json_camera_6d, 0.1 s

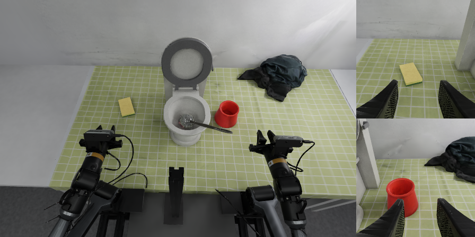R 325 58 748, 2 -66 75, 100 3 0, 33. L -268 39 751, 2 -66 75, 100 3 0, 41. Camera 934, 1 -54 -84
{"right": {"position": [0.325, 0.058, 0.748], "rotation": [0.024, -0.749, -0.662, 0.999, 0.033, -0.001], "gripper": 0.033}, "left": {"position": [-0.268, 0.039, 0.751], "rotation": [0.017, -0.750, -0.662, 1.000, 0.025, -0.003], "gripper": 0.041}}

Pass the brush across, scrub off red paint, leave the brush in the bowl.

{"right": {"position": [0.325, 0.058, 0.748], "rotation": [0.024, -0.750, -0.661, 0.999, 0.033, -0.001], "gripper": 0.034}, "left": {"position": [-0.267, 0.038, 0.750], "rotation": [0.019, -0.741, -0.671, 1.000, 0.029, -0.004], "gripper": 0.042}}
